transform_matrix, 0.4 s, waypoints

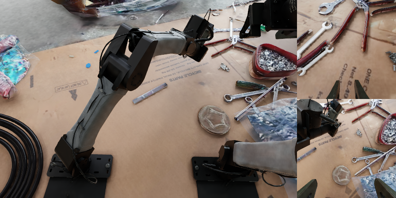R 270 -265 307, 48 2 -88, 3 -100 -1, 92. L 492 -210 53, 55 -51 -66, -69 -73 -1, 25. Camera -78 11 549, 53 1 -85, 2 -100 0
right matrix: 0.877 0.030 0.479 0.270 0.021 -1.000 0.023 -0.265 0.479 -0.010 -0.878 0.307; gripper: 0.092
left matrix: 0.471 -0.688 0.552 0.492 -0.462 -0.726 -0.510 -0.210 0.751 -0.014 -0.660 0.053; gripper: 0.025

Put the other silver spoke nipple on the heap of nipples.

right matrix: 0.877 0.030 0.479 0.270 0.021 -1.000 0.023 -0.265 0.480 -0.010 -0.877 0.308
left matrix: 0.617 -0.512 0.598 0.541 -0.387 -0.859 -0.336 -0.042 0.685 -0.024 -0.728 0.085; gripper: 0.026
